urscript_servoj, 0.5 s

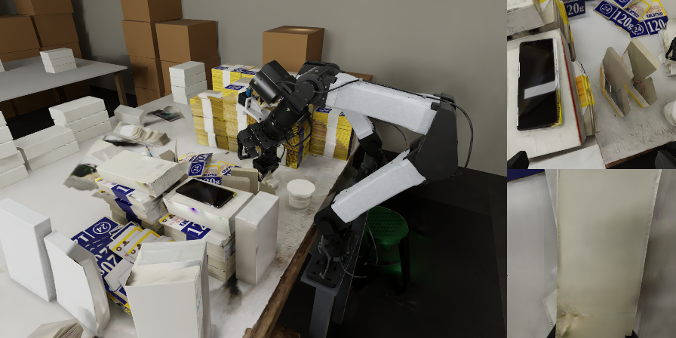R joints 14 129 68 -20 5 30, 388 -146 30, 18 -4 -98, -28 -96 -2, 38. L joints 1 51 58 -59 11 12, 238 199 352, 60 -19 -78, -28 -96 2, 94. Camera -103 822 715, 42 -75 -51, -87 -49 0
servoj([0.2481, 2.2437, 1.1805, -0.3412, 0.0813, 0.5249]) # right
rq_move(152) # right
servoj([0.0104, 0.8947, 1.0124, -1.0318, 0.1975, 0.2125]) # left
rq_move(2) # left

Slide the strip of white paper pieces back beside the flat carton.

servoj([0.2375, 2.2710, 1.2269, -0.3702, 0.1111, 0.5792]) # right
rq_move(160) # right
servoj([-0.0613, 0.8771, 1.1041, -1.0889, 0.1237, 0.1301]) # left
rq_move(0) # left
